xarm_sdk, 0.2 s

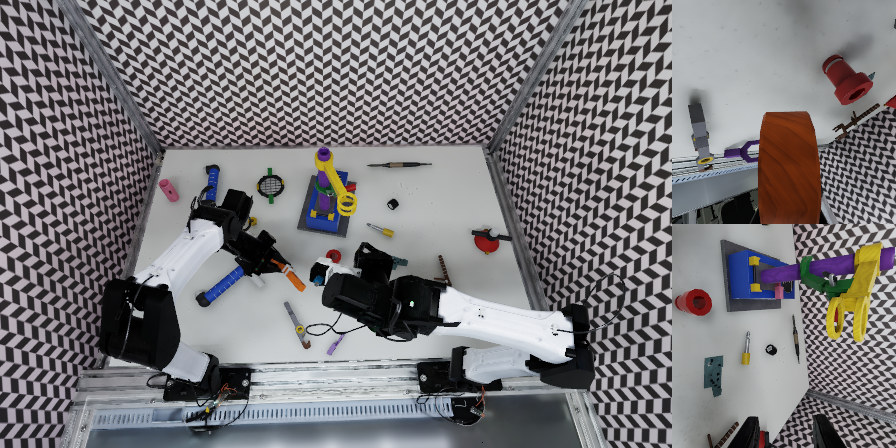R 210 -62 278, 84 6 -53, 54 -12 83, 35. L 250 123 132, -12 -66 -74, 70 -59 41, 16. Camera -92 19 943, 49 -3 -87, -3 -100 2
right.set_servo_cartesian([209.7, -62.3, 277.6, 122.6, -7.7, 88.8])
right.set_gripper_position(313)
left.set_servo_cartesian([249.6, 122.8, 131.6, 151.3, 31.8, 33.5])
left.set_gripper_position(141)

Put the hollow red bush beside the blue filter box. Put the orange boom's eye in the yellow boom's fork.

right.set_servo_cartesian([202.2, -31.7, 261.5, 117.2, 3.5, 97.0])
right.set_gripper_position(308)
left.set_servo_cartesian([247.7, 122.2, 137.2, 149.5, 32.3, 33.2])
left.set_gripper_position(0)
